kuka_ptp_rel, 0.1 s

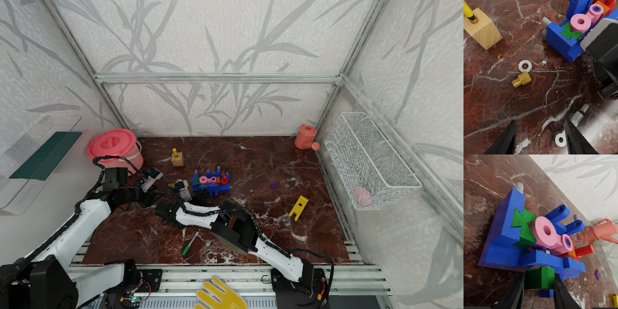R joints 67 145 112 -54 68 38, 332 79 52, 87 -34 -37, 1 -72 69, 30. L joints 5 71 44 -31 28 38, 303 255 118, 51 -42 -75, -64 -77 0, 46. Camera -53 -57 797, 64 0 -77, 0 -100 0

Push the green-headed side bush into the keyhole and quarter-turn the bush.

R: PTP_REL {A1 -0.01, A2 0.07, A3 0.16, A4 -0.01, A5 -0.01, A6 -0.02}
R: GRIP(20.0)
L: GRIP(45.1)
